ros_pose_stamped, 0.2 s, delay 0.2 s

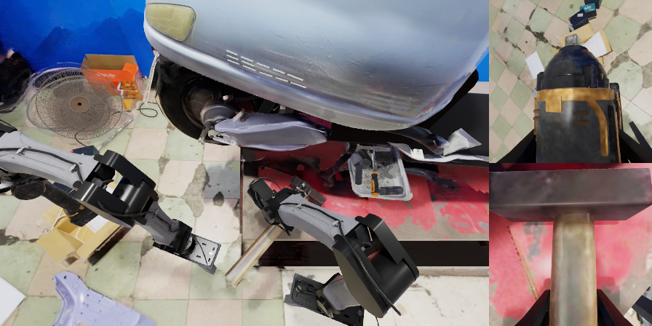R 214 -60 47, 45 -27 -85, -42 -91 7, 44. L -20 631 261, -2 53 -85, 79 -51 -34, 65. Camera -83 -2 812, 48 17 -86, 34 -94 0
right_pose: {position: {x: 0.2143, y: -0.0601, z: 0.0472}, orientation: {x: 0.942, y: -0.196, z: 0.258, w: 0.091}}
right_gripper: {position: 0.0443}
left_pose: {position: {x: -0.0203, y: 0.6306, z: 0.2607}, orientation: {x: -0.862, y: -0.426, z: -0.113, w: 0.251}}
left_gripper: {position: 0.0649}

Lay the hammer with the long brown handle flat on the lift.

right_pose: {position: {x: 0.2093, y: -0.1019, z: 0.0844}, orientation: {x: 0.888, y: -0.339, z: 0.291, w: 0.107}}
right_gripper: {position: 0.0000}
left_pose: {position: {x: -0.0204, y: 0.6375, z: 0.2655}, orientation: {x: -0.857, y: -0.424, z: -0.119, w: 0.267}}
left_gripper: {position: 0.0241}
